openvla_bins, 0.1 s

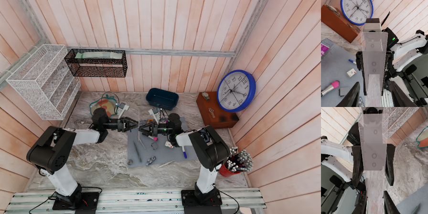R -104 116 767, -100 0 -4, -3 -7 100, 25. L -127 92 761, 100 3 5, 4 7 -100, 48. Camera 853, 4 -64 -77

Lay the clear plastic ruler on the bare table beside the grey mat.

128 128 128 128 128 128 53 129 128 128 128 128 128 133
